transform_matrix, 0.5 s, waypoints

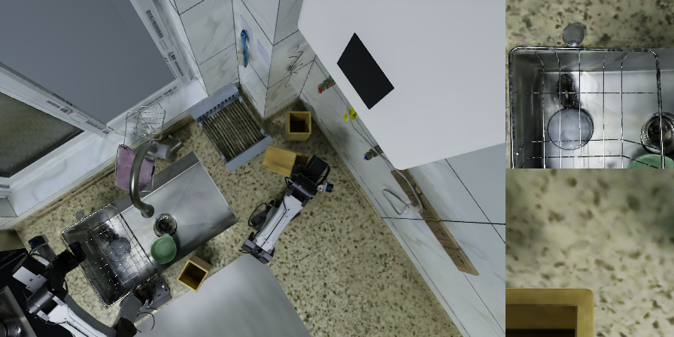R 75 -439 211, 19 -14 -97, -66 71 -23, 7. L 280 349 300, 47 -2 -88, -2 -100 2, 95. Camera 64 -240 1510, 9 -6 -99, -54 -84 0
right matrix: -0.724 -0.662 0.193 0.075 -0.688 0.713 -0.136 -0.439 -0.047 -0.231 -0.972 0.211; gripper: 0.007
left matrix: 0.884 -0.016 0.468 0.280 -0.007 -1.000 -0.021 0.349 0.468 0.015 -0.884 0.300; gripper: 0.095

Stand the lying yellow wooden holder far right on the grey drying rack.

right matrix: -0.267 -0.923 0.277 0.218 -0.935 0.178 -0.308 -0.396 0.234 -0.342 -0.910 0.278; gripper: 0.000
left matrix: 0.884 -0.016 0.468 0.279 -0.007 -1.000 -0.021 0.349 0.468 0.015 -0.884 0.301
